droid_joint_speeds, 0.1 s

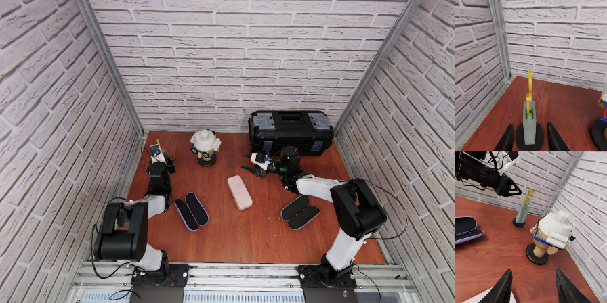R joints 22 103 54 36 -49 -33, 389 -10 201, 31 94 -14, 89 -24 39, 47. L joints 1 87 31 46 -17 -3, 425 358 182, 94 31 -17, 31 -95 0, 34. Camera -116 73 900, 62 -1 -78, 1 -100 2

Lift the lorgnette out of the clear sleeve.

[0.00, 0.00, 0.00, 0.00, 0.00, 0.00, 0.50, 0.10, 0.30, 0.66, -0.39, 0.09, 0.03, 0.64]
